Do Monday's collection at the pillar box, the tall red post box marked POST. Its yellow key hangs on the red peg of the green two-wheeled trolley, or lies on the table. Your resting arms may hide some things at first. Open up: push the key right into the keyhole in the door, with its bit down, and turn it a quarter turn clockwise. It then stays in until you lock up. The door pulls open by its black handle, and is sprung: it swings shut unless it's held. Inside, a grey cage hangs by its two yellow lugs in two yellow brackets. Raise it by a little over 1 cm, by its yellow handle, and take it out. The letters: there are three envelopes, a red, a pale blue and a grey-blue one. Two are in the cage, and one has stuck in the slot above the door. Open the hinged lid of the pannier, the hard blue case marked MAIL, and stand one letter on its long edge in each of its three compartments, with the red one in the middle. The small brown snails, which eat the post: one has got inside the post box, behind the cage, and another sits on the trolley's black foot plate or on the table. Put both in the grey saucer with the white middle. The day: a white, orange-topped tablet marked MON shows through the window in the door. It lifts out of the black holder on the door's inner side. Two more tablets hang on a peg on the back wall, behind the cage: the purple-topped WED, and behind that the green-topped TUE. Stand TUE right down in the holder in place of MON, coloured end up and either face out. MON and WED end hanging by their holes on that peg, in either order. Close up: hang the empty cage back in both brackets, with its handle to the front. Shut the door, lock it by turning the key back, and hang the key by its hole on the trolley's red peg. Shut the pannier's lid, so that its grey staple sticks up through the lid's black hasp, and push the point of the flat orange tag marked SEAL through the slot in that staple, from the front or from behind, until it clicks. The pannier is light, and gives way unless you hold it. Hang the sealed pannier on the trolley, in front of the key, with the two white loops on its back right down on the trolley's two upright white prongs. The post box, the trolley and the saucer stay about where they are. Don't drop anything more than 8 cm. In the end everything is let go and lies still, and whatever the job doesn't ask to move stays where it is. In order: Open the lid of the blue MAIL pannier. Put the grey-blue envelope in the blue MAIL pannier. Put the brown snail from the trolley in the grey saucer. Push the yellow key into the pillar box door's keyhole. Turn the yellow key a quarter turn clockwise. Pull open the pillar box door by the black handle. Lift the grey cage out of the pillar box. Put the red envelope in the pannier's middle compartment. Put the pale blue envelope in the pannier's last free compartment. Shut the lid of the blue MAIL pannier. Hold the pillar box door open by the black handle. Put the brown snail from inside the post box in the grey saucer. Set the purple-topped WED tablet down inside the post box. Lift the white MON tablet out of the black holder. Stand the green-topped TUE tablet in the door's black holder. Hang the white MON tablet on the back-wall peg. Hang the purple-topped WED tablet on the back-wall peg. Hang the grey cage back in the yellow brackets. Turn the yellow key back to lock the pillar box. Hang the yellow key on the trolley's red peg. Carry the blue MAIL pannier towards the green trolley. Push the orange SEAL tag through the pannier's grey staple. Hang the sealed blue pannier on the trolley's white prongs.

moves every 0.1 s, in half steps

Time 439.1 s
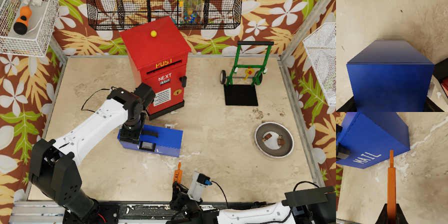C563 R500693276459552575569571489008 L464685320491600501516501599072

R344422475518500602493
R354416479517502604493
R360408478516502608493
R383400484513500603493
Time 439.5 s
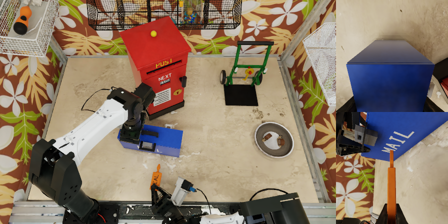C563 R482690274444527578540592496008 L464685320491600501516501599072

R397392488512498600493
R431400507507498582493
R462412526505498563493
R487426540503498543493
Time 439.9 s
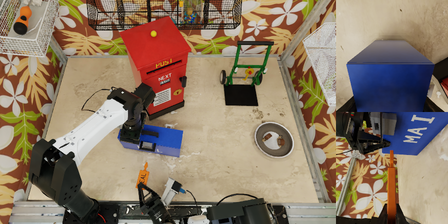C563 R472683275441506580511599500008 L464685320492600501516501599072

R495442542502494528493
R495462522503490518493
R492470504503488511493
R490470493503488511493
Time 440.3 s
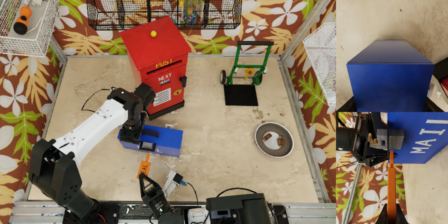C563 R473681281442503582505600500008 L464685320492600501516501599072

R491472489503488509493
R491472489503490509493
R492472491503490509493
R492474491503490509493
